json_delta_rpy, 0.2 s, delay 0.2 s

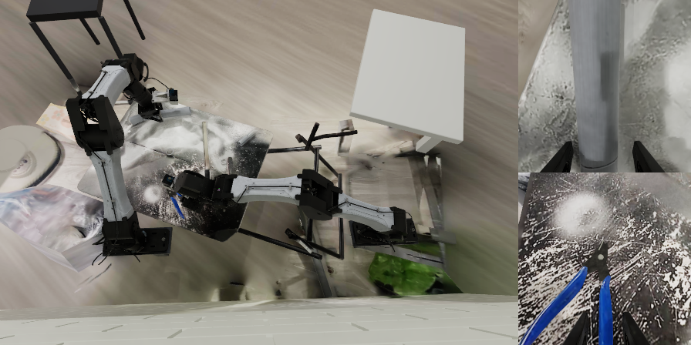R 145 251 21, 24 61 -75, 93 -36 0, 31. L 479 375 23, 4 -20 -98, -99 -11 -1, 54. Camera -142 20 873, 39 -2 -92, -4 -100 1

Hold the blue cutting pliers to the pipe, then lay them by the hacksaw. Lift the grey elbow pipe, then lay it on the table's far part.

{"right": {"position": {"x": -1.8, "y": -6.4, "z": 29.4}, "rotation": {"roll": -0.6, "pitch": 0.0, "yaw": 0.0}}, "left": {"position": {"x": -3.7, "y": 2.7, "z": 30.1}}}
